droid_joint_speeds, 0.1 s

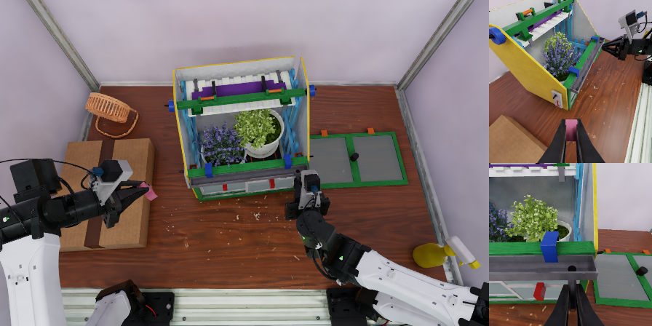R joints 52 64 24 18 45 16, 282 -130 171, 96 10 -26, 10 -99 0, 10. L joints 20 61 67 -73 60 65, 232 232 284, 47 -75 -47, -85 -53 -1, 12. Camera 9 11 875, 42 0 -91, -2 -100 -1

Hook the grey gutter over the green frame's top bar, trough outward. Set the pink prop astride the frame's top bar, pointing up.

[0.01, 0.05, -0.04, 0.06, 0.01, 0.01, 1.00, 0.00, 0.00, 0.00, 0.00, 0.00, 0.00, 1.00]
